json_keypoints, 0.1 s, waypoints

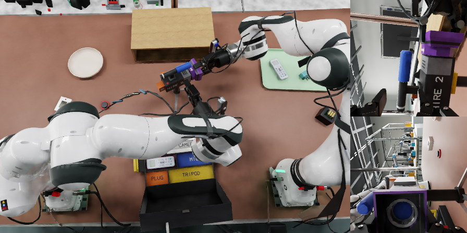R 465 -82 192, -44 90 -1, 1 0 -100, 69. L 346 -36 272, 90 42 -12, -8 -12 -99, 51. Camera -57 17 1048, 33 0 -94, -2 -100 0
{"right": {"points": [518.4, -189.5, 192.6, 465.2, -81.7, 236.4, 465.7, -81.9, 147.5]}, "left": {"points": [237.5, -85.8, 286.9, 342.9, -40.0, 237.4, 348.3, -31.3, 307.5]}}

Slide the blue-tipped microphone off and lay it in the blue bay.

{"right": {"points": [518.2, -189.7, 192.1, 466.0, -81.6, 215.8, 465.9, -81.8, 167.9]}, "left": {"points": [245.0, -100.2, 269.9, 352.6, -53.0, 226.9, 355.1, -47.4, 297.3]}}
